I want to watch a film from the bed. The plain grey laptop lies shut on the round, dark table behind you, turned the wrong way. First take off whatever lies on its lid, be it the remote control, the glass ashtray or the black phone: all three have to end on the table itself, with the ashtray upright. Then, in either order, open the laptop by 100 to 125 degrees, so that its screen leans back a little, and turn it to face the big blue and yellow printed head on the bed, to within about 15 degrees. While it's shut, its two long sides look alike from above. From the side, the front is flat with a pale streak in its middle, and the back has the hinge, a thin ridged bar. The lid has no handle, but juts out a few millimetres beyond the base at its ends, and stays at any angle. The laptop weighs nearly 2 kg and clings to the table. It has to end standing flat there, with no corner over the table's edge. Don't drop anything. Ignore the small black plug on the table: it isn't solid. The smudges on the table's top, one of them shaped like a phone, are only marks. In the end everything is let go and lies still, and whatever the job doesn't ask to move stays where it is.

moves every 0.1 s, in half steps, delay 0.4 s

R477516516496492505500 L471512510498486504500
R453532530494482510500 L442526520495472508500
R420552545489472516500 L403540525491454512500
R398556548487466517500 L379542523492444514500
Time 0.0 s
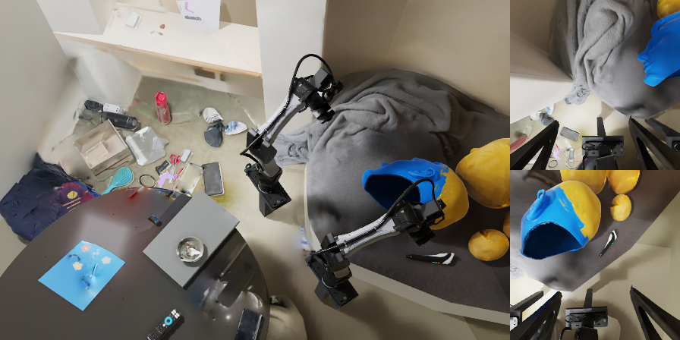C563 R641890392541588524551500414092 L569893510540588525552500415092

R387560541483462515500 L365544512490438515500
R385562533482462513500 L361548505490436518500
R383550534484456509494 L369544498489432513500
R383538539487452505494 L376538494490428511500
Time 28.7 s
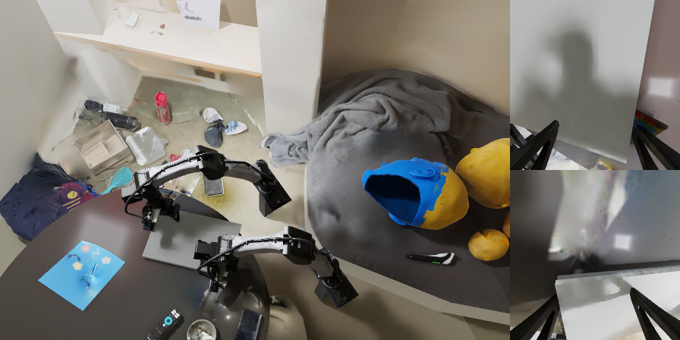C563 R468951376483598505403482516091 L418949422521592468407529522093

R457460490507508524500 L536502498515492486500
R442446481502508531500 L552500493510498478500
R425432472498510536500 L566500489509504472500
R413424467497522539500 L574492487508514470500
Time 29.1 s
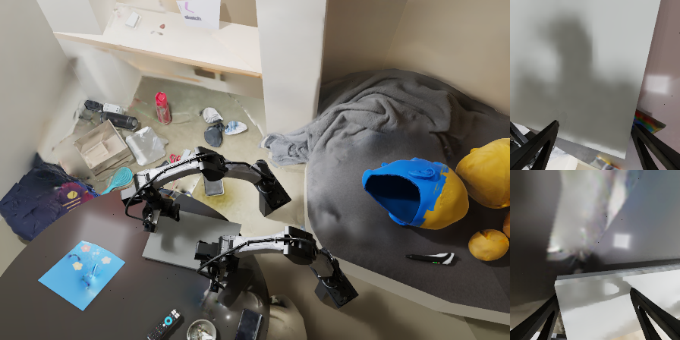C563 R468951376482598506403481517091 L418949422521594474406526520093

R402414460497532541500 L581486485507524468500
R390412458493542544500 L592482483506532466500
R381414463494552545500 L600476476505538465500
R378418479495562547500 L604472467501544467500
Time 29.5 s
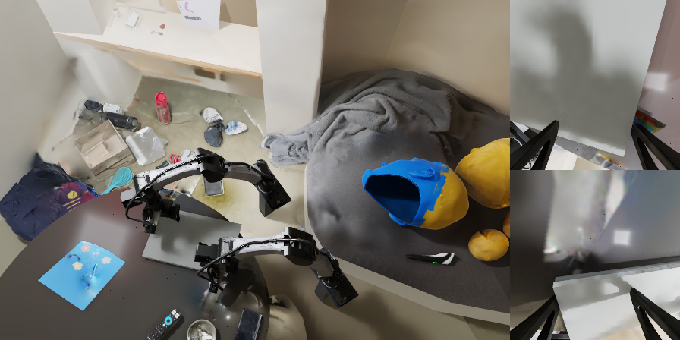C563 R468951376482598511404480521091 L419949422521595478406526522093

R378418493499568549500 L602468456497548467500
R375418509503574552500 L606466447492552467500
R379420523504578551500 L604464436489552469500
R380420541507582552500 L603460427487554470500
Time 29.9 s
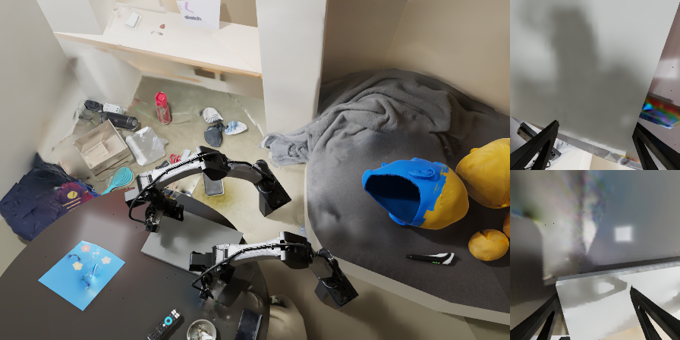C563 R462950367482598510410479539092 L424950425523595480413529540093

R384420555509586555500 L603458418483552471500
R387420569512586556500 L602456410477552472500
R393420582515588556500 L601452403473550474500
R398422595516588555500 L597448396469548474500
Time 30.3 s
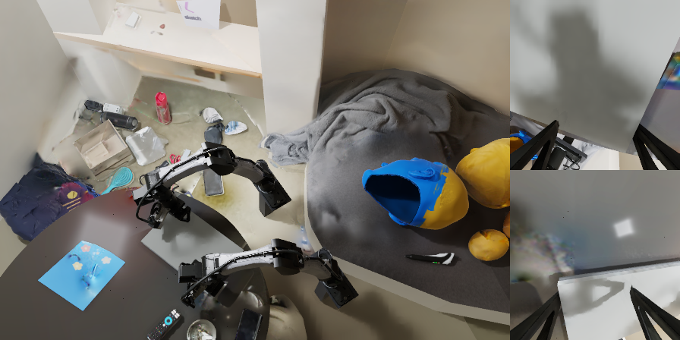C563 R453949360479597510423477560092 L431950426523595480427530561093

R405424607521586555500 L592446392465546476500
R413426616522584552500 L584442390460542479500
R421428626525580550500 L578438389458538480500
R434434620524570541500 L564440400460532484500
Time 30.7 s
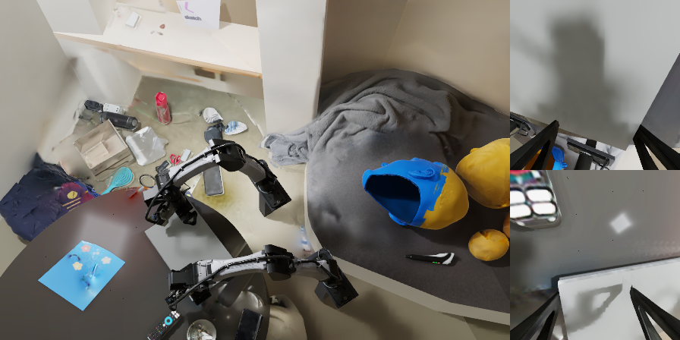C563 R443949356473596510447476581092 L440950425521596479447529580093

R448442612526560536500 L548444412463524489500
R466458576520542526500 L519454442474518499500
R479474540514528515500 L500466472485516506500
R490482511511518510500 L488472495492512510500
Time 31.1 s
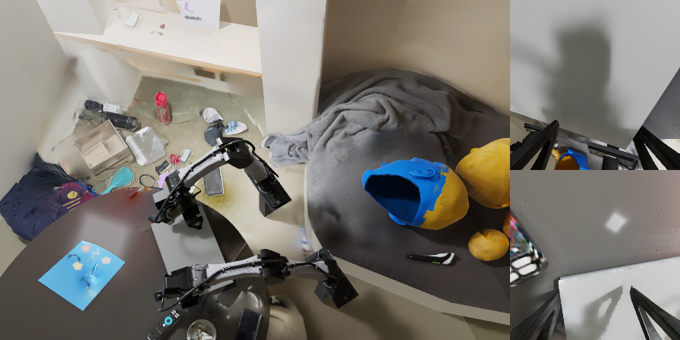C563 R435949353465593512470477593092 L448950421519595477467529590093

R496490481506512506500 L480476517500512512500
R498484473506508506500 L478470525500510512500
R497478472504506507500 L478464529500508512500
R491474473502504511500 L482464525502506511500
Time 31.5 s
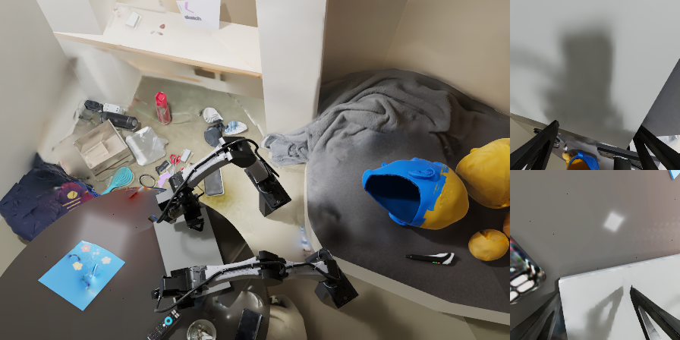C563 R433949353464592515480477595091 L449950420518595476476528593093

R490472478502504511500 L484462516502502511500
R488472488502506511500 L486466511500500512500
R488472491502506511500 L484470509501500513500
R488472491502506511500 L486474511500502512500
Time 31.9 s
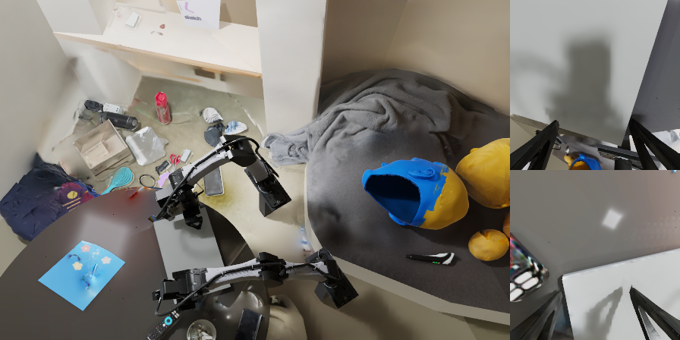C563 R434949351465592516481476595091 L448949422516595475478528593093

R488472491502504511500 L487474510502502511500
R488472491502504511500 L487476510502502511500
R488472491502504511500 L486476508502502511500
R488476491501504509500 L488478507502502511500
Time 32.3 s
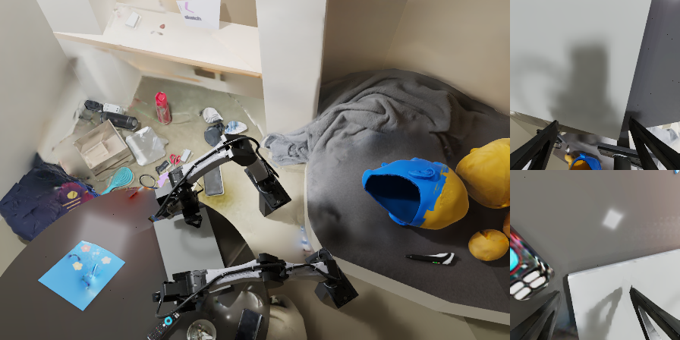C563 R435949351466592516481476595091 L447947423516595475478528593093

R492482495501502506500 L492488507501500506500
R497494499 L497496506
R501504502 L498502504
R500506500
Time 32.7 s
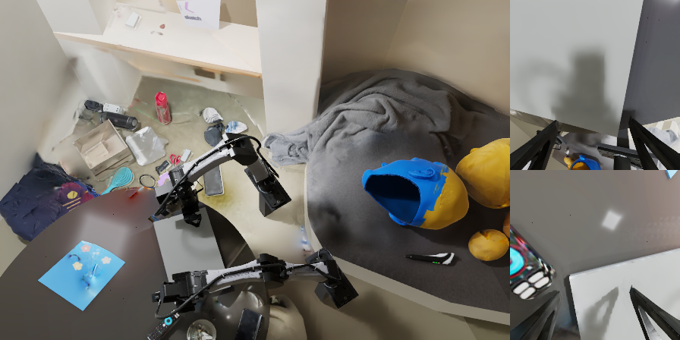C563 R434947350463591517483475595091 L446945423513596474478528593093

R500506500
R500504500
R500504500
R500504500
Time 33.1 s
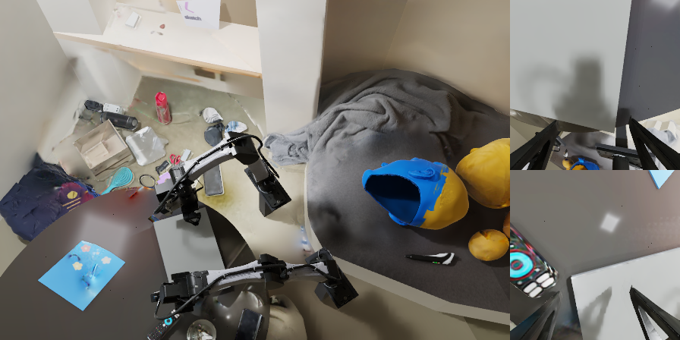C563 R433945349461590518484474595091 L445944424511596475478527594093

R500504500
R500504500
R500504500
R500504500
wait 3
R505482492 L510506508488498491500
R510466485497498502500 L518510515475496482500
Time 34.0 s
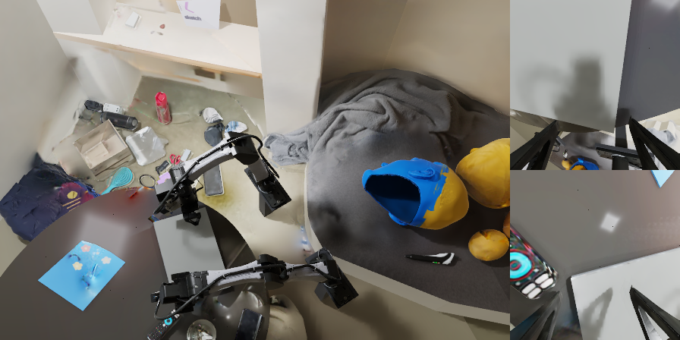C563 R433945349462591518484474595091 L445944424510596475477527594093

R526444461490492503500 L527512521457494474491
R545430439486488504500 L538516517442490469491
R576410416477484504500 L539512512431492473489
R593392401472482507500 L534502506423496480493
R607392402467482508500 L522488501420502491492
R617408408466484506500 L512480500420508498494
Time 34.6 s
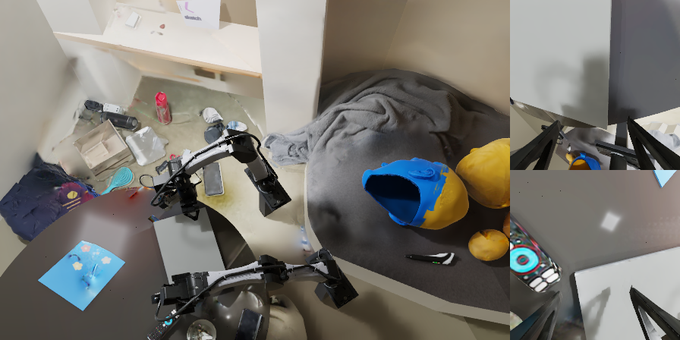C563 R435944347463591517482475595091 L446944429516592464480539590086

R621434422468484500500 L507486491430510504495
R620448432469486499500 L503494485441510507500
R595460449476488498500 L507504473459506506500
R574466464478492499500 L512512465473504502500
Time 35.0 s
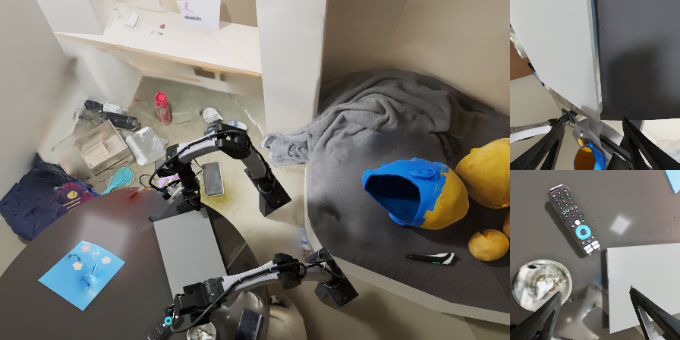C563 R452931331461592502471485595091 L449944435524570433488571570072

R542474480484496500500 L515512459483504498500
R526482489488500500500 L520508456487504494500
R517482493492500502500 L525500455489502490500
R515482494492500502500 L526492457489502490500
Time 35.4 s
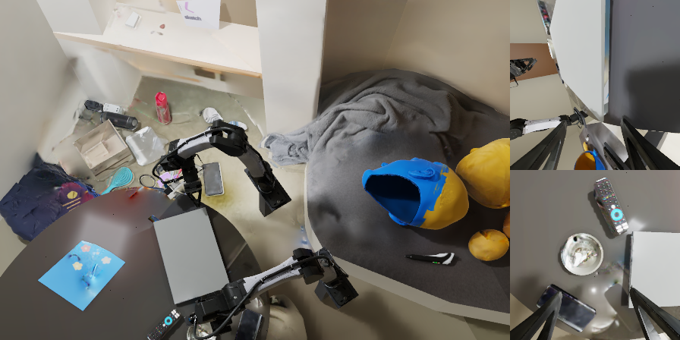C563 R466926323463593491464495593091 L449944434519556419488583555070

R516482495492500502500 L525490467492502491500
R516482495492500502500 L523488472492502491500
R511482496495500503500 L517484481493502492500
R507486496 L514478485492502495500
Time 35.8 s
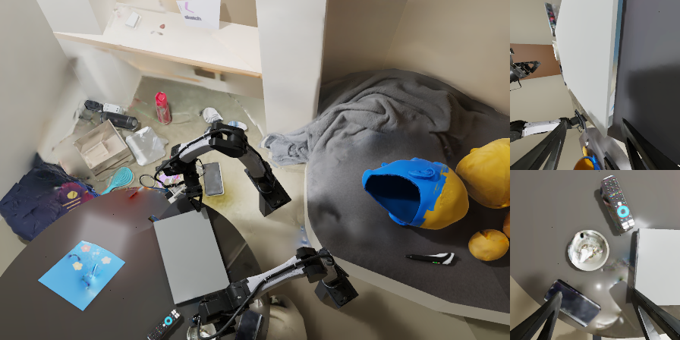C563 R468926322464593489464497593091 L449946429518552416487586550070

R503494498 L509466483491508493500
L503454482490512492500
L496438481489520486500
L491430480487528482500
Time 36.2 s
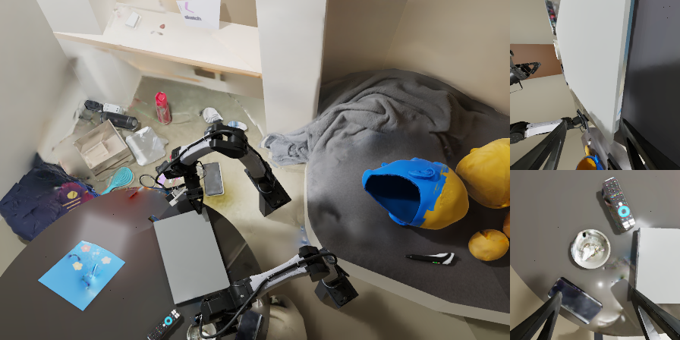C563 R470924321463592486464499593091 L450946427519551416489586550070

L486424480486534476500
L483416480484538472500
L482412478480538474500
L484410477476536475500
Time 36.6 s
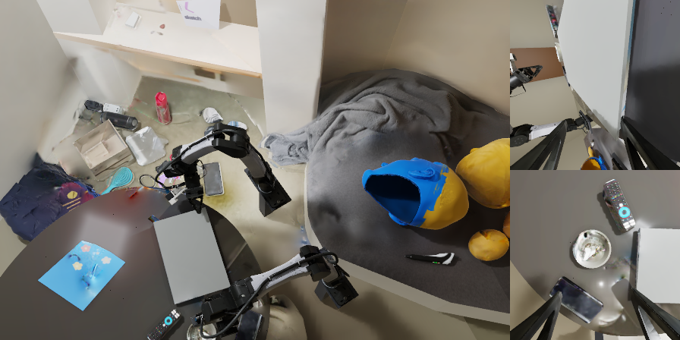C563 R470923321463592486464500593091 L450943427518551416494586551070

L486416476473532479500
L489422477472526484500
L490430476471518489500
L495436475472514496500
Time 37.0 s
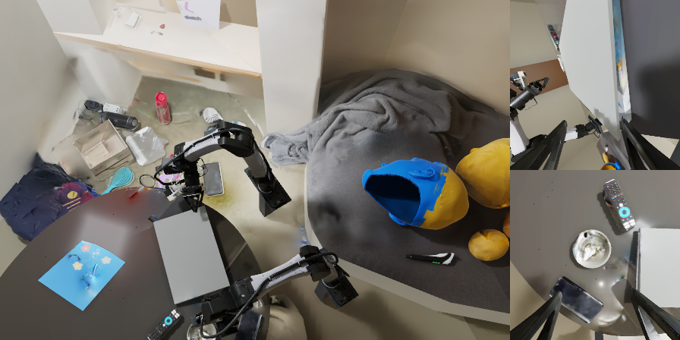C563 R470923321463592486464500593091 L448938427512553416510583554070

L496438474471510498500
L496438474472508500500
L496438474472508503500
L496438474472508503500
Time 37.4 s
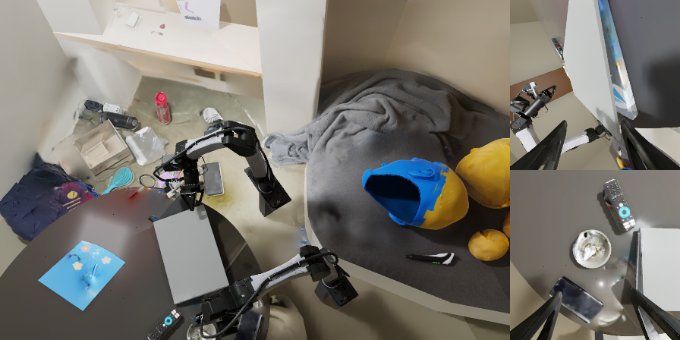C563 R470923321463592486464500593091 L447936427508553415522582553070

L496442477473508502500
L498452478475506501500
L499464479477504500500
L499470479477502500500
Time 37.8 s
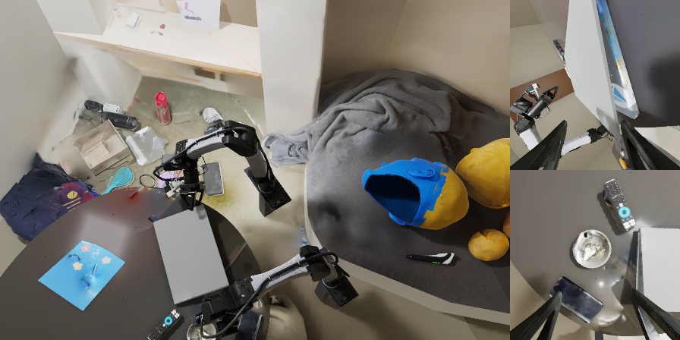C563 R470923321463592486464500593091 L446935427506552415523582552070

L499472479478500499500
L499472479478500499500
L490454478474510492500
L481434476469520483500
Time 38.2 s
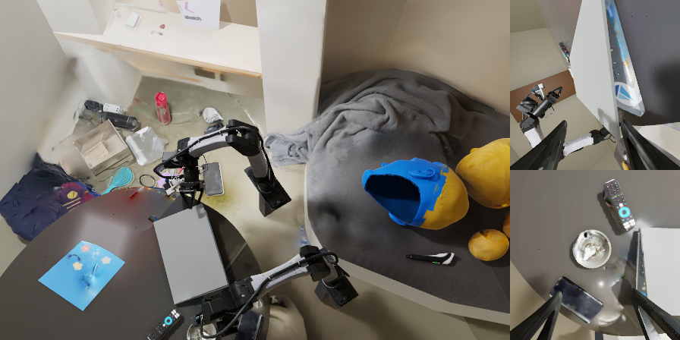C563 R470923321463592486464500593091 L446932427503551414524583550070

L468412470467526475500
L461394465464530470500
L455390455467524471500
L451392445468518473500
L449404442474512476500
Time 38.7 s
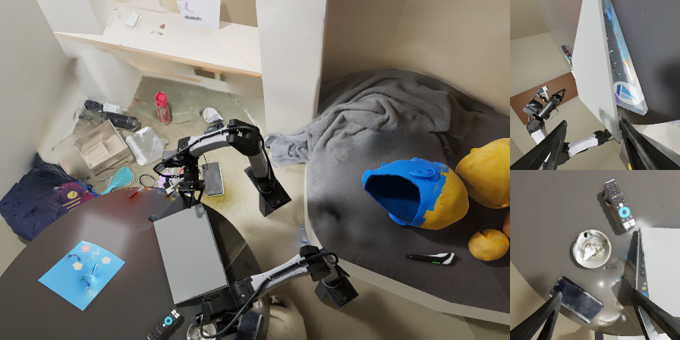C563 R470923321463592486464500593091 L445930427501549413531583547070

L449416442479508475500
L443430450483510475500
L432446456486510476500
L422464467488514475500
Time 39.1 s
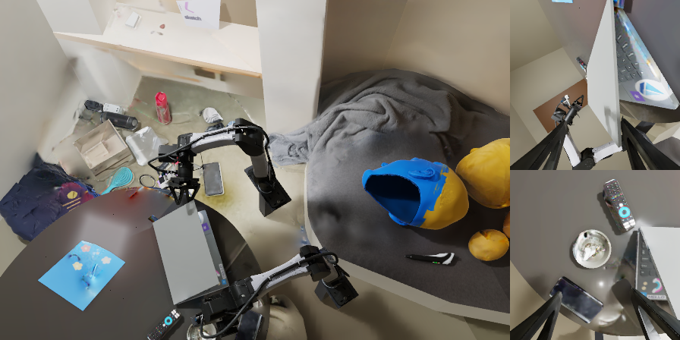C563 R470923321463592486464500593091 L437918424492545411547581536071

L416474471490516476500
L410488474493518472500
L405502477496520470500
L402514479497522467500
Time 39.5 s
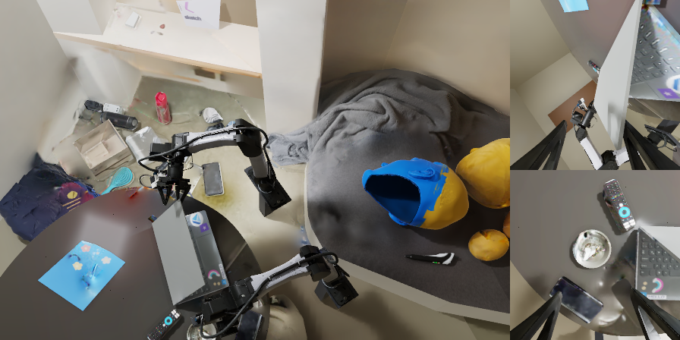C563 R470923321463592486464500593091 L428907419488542410558577528071

L401526482499524466500
L401540482499524466500
L402550483500524465500
L406560486503524466500
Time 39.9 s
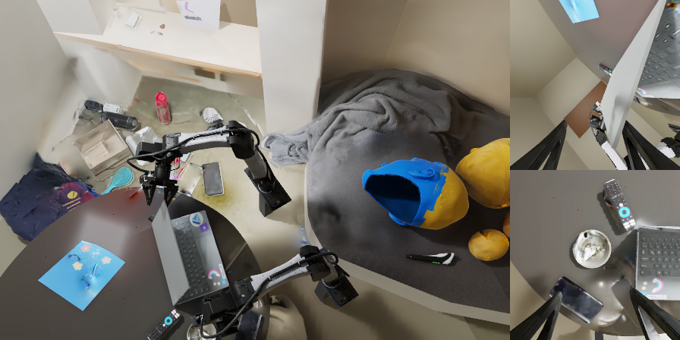C563 R470923321463592486464500593091 L416901416485539409569570518071

L409568487506522466500
L411574487508522470500
L412582489509522472500
L413588491510522473500
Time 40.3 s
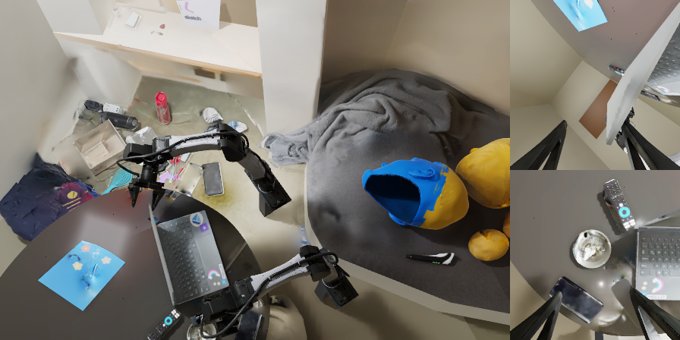C563 R470923321463592486464500593091 L403899413482536408582558506071

L413596491511522475500
L416600491512522477500
L420606494513522478500
L425608495514520480500
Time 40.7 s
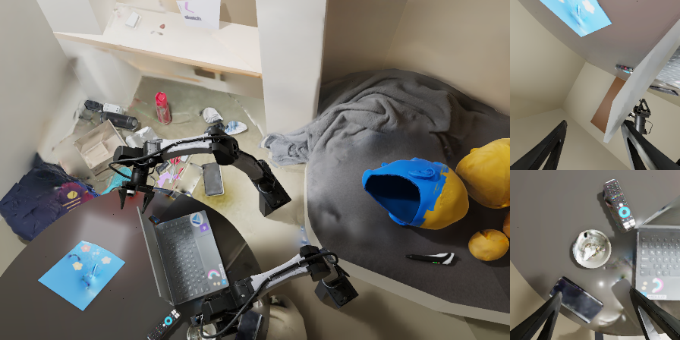C563 R470923321463592486464500593091 L394900410481534408588547499071

L428612496515520482500
L436612498516518484500
L442612500517518485500
L450606502518516487500
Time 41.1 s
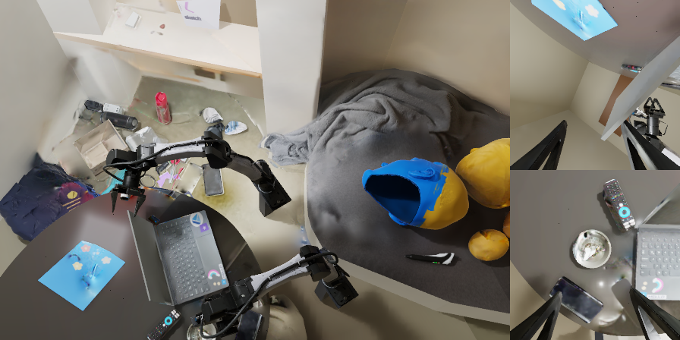C563 R470923321463592486464500593091 L387902409480532408591541494071

L455602503520516491500
L463594503518514492500
L467586503518512494500
L474578511516510495500
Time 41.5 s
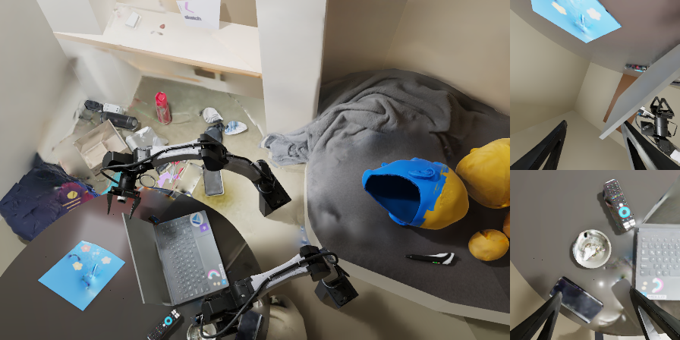C563 R470923321463592486464500593091 L383904408479531407593536492071

L478570518514508496500
L480568542514508496500
L485564565514508496500
L493556590513508502506
